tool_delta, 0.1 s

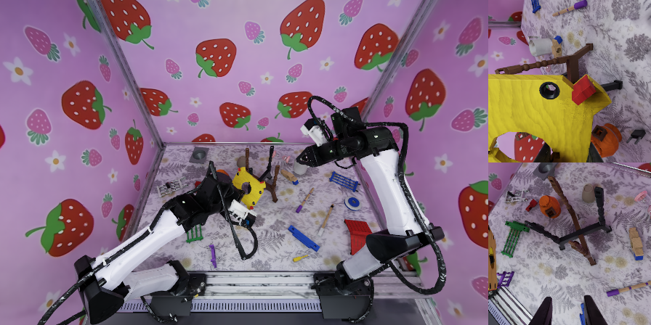R 197 518 448, -55 74 38, 78 31 54, 26. L -19 626 363, 52 65 56, -48 76 -44, 29. Camera 882, -1 77 64, 100 1 0

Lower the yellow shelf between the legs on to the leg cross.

R503461504513496502499 L513458495515501506471
